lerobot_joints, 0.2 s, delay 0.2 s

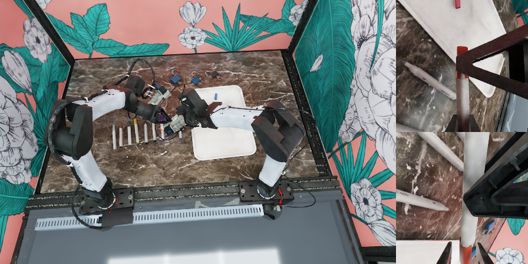R joints 47 98 57 -6 4 -87, 319 9 88, 52 45 -72, 54 48 69, 25. L joints -24 102 64 -37 50 9, 287 62 91, -12 -77 -62, -52 -49 70, 11. Camera -193 -45 888, 47 -1 -88, -6 -100 -2
{"right_j1.pos": 47.0, "right_j2.pos": 97.7, "right_j3.pos": 57.2, "right_j4.pos": -6.2, "right_j5.pos": 3.8, "right_j6.pos": -86.9, "right_grip.pos": 28, "left_j1.pos": -23.6, "left_j2.pos": 102.5, "left_j3.pos": 64.2, "left_j4.pos": -37.4, "left_j5.pos": 50.3, "left_j6.pos": 8.9, "left_grip.pos": 12}

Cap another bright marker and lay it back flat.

{"right_j1.pos": 46.6, "right_j2.pos": 94.3, "right_j3.pos": 56.0, "right_j4.pos": -8.4, "right_j5.pos": 3.8, "right_j6.pos": -87.2, "right_grip.pos": 29, "left_j1.pos": -23.6, "left_j2.pos": 102.8, "left_j3.pos": 64.3, "left_j4.pos": -37.9, "left_j5.pos": 50.8, "left_j6.pos": 9.2, "left_grip.pos": 0}
